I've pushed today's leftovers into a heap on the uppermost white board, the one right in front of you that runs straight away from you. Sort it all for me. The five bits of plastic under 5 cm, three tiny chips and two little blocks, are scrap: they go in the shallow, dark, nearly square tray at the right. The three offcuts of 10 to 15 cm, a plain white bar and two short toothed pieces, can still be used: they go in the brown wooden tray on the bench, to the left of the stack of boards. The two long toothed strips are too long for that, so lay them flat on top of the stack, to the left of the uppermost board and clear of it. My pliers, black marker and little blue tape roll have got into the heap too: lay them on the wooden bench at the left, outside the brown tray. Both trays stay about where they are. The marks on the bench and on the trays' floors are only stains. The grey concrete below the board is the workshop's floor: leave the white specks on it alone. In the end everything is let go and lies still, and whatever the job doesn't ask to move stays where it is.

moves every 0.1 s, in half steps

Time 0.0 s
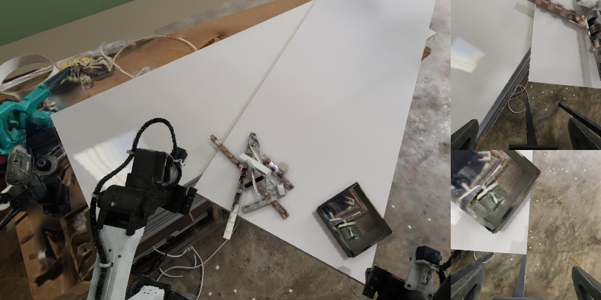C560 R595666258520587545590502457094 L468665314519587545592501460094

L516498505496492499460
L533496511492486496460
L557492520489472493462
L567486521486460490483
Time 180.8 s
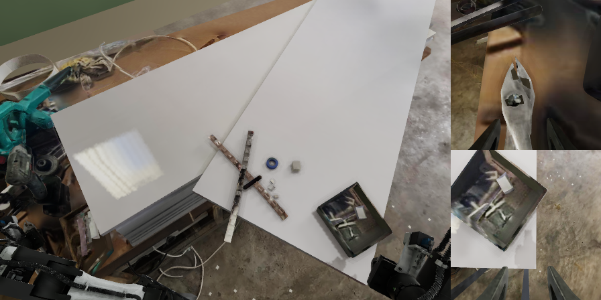C560 R593664267525585547588501453042 L325741299463576553582500557049

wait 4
L510476491
L520452483
L537412470
L555374455
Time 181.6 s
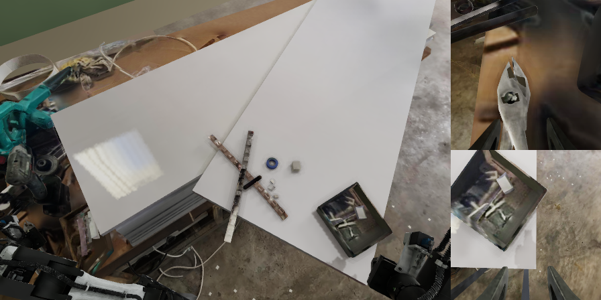C560 R593664267525585547588501453042 L327738299464577553582499557049

L565340446501500502481
L550372453501500502481
L556388445497502499489
L572404442495502491500
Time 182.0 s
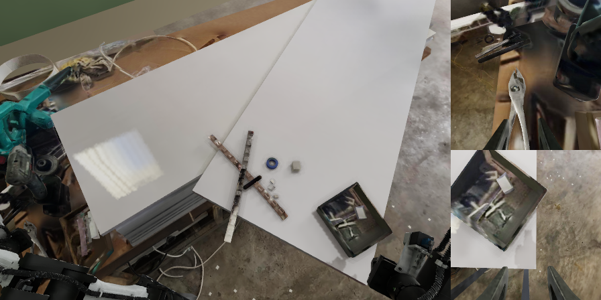C560 R593664267525585547588501453042 L331718295461574555582501558031

L583390436494502489500
L581364437494508495500
L576354441496512499500
L579362450494518500500
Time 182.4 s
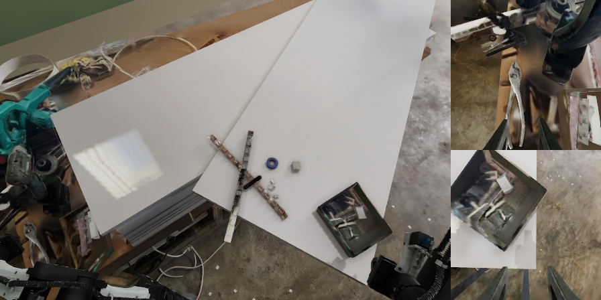C560 R593664267525585547588501453042 L338700288462575554583501556031

L589378455492522494500
L614392468491528490500
L634394479491530490500
L619424484493524492500
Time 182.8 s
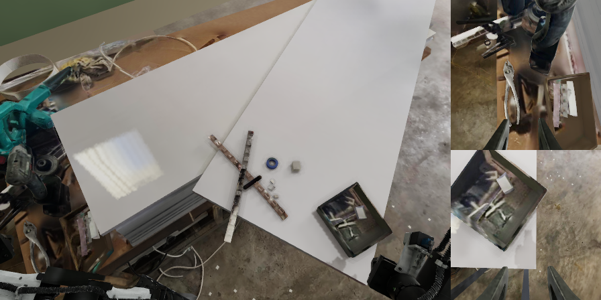C560 R593664267525585547588501453042 L348685285469577556588501547031

L616438495494522494500
L614454508492522494500
L618458515492524494500
L603464514492520496500
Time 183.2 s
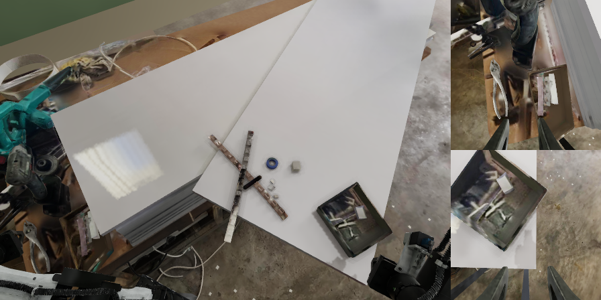C560 R593664267525585547588501453042 L359679287476579557592500539031

L603470516492520496500
L606482517492520496500
L619488524490524495500
L602492512490518495500
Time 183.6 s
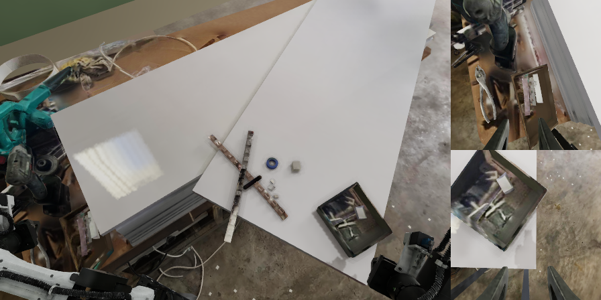C560 R593664267525585547588501453042 L371676293482579559596500529031

L599492509488518495500
L599496509486518496500
L612500515486520496500
L595498504486516496500
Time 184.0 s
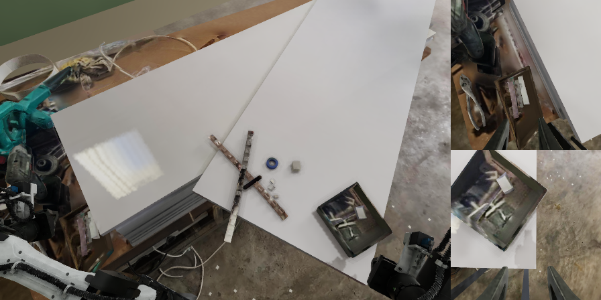C560 R593664267525585547588501453042 L382674300489580559598501518031

L592496500486514496500
L593498502486514496500
L606498511484516495500
L592498498486510496500
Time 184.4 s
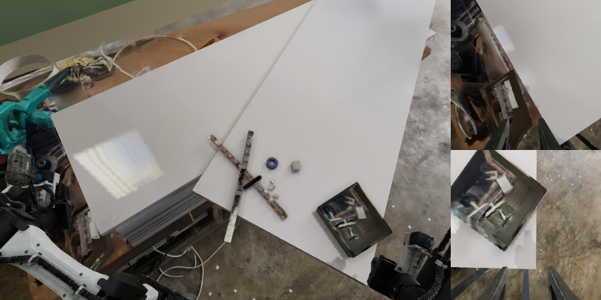C560 R593664267525585547588501453042 L393673306495581558600502506031

L588498493486510496500
L588500493484510497500
L601502502484514495500
L582502493484510497500
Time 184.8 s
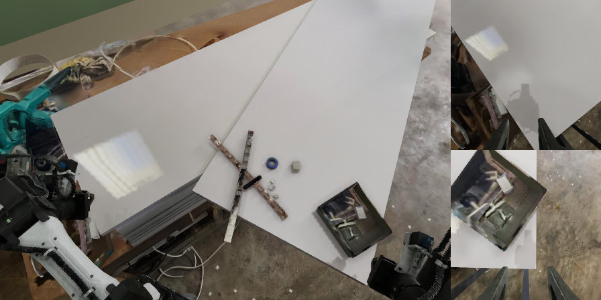C560 R593664267525585547588501453042 L405672312501583556600501496031

L579500490485508498500
L579498492485508498500
L592496500485514500500
L569492487488508502500
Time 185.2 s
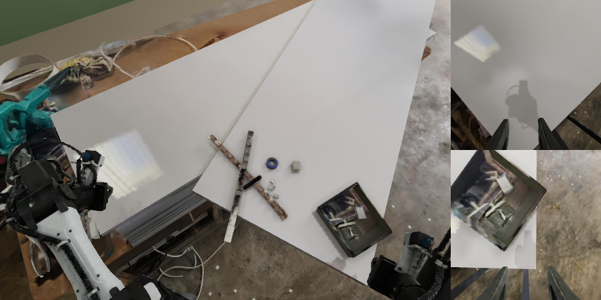C560 R593664267525585547588501453042 L417673318508585552599499485031

L565488486489506504500
L566484490489508506500
L584482499489514506500
L560484490489508506500
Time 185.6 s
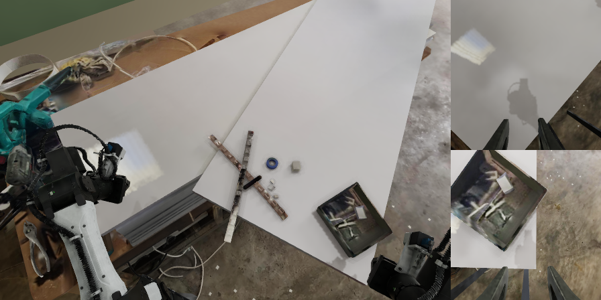C560 R593664267525585547588501453042 L429671322513586549597500475031

L555492487487506504500
L557498488485506505500
L574500496485514505500
L553502490487508504500
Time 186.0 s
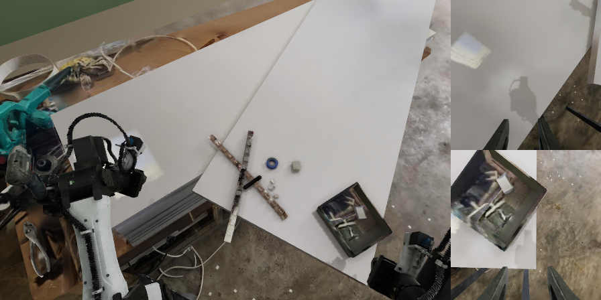C560 R593664267525585547588501453042 L441670325517587546594500466031

L548502487487506506500
L554502485486508509500
L572500490486514509500
L550502484488508508500
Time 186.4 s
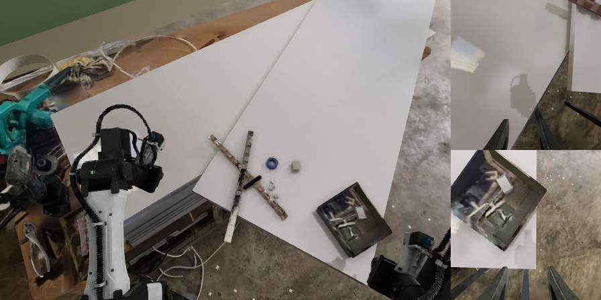C560 R593664267525585547588501453042 L453669328521588542590500457031

L547504481488506508500
L550504478488506510500
L569504480488512510500
L547504481488508510500
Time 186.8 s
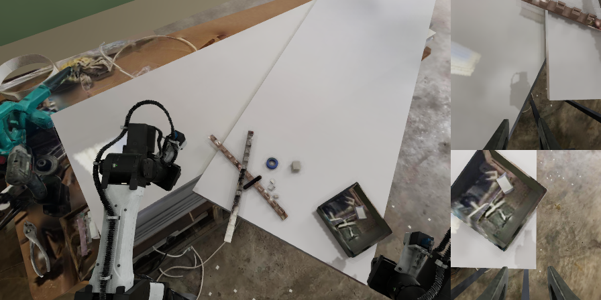C560 R593664267525585547588501453042 L465670329524590538586499448031

L542504480488506510500
L545504482489506512500
L563504480489512512500
L544504480491508511500
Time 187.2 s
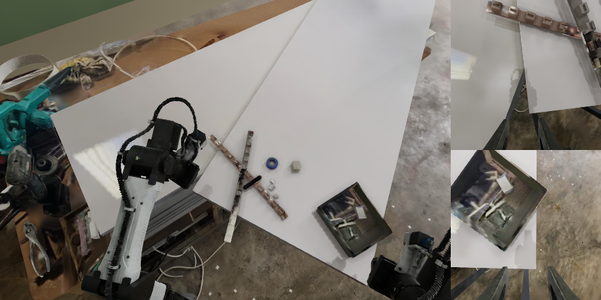C560 R593664267525585547588501453042 L478670329526591533581499441031

L539506484492506513500
L541506485492506513500
L557506488492510513500
L539508486492506513500
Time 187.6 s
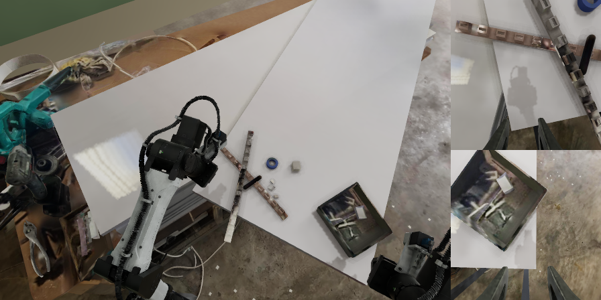C560 R593664267525585547588501453042 L490671330527592529575498434031

L532508488495504512500
L530504489498504513500
L542502493501506510500
L549504497501508510500
